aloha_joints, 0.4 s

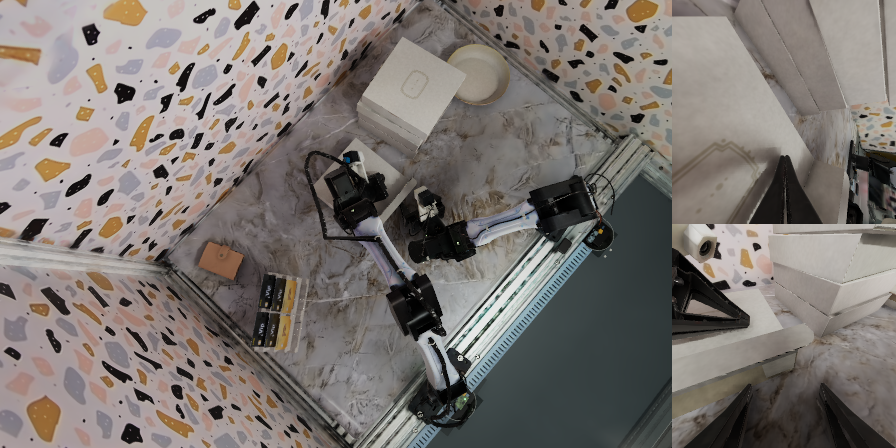R joints 55 126 68 -9 66 64, 362 -56 26, 85 -39 -36, -42 -91 1, 69. L joints -24 143 117 -37 48 -6, 459 -36 57, -3 -80 -60, -49 -51 70, 0. Camera 367 282 1164, 10 -13 -99, -79 -62 0
[-0.413, 2.497, 2.038, -0.653, 0.830, -0.101, 0.00, 0.966, 2.198, 1.187, -0.157, 1.153, 1.116, 0.74]

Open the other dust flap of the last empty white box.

[-0.417, 2.505, 2.037, -0.652, 0.789, -0.106, 0.00, 0.904, 2.208, 1.172, 0.006, 1.116, 0.970, 0.74]
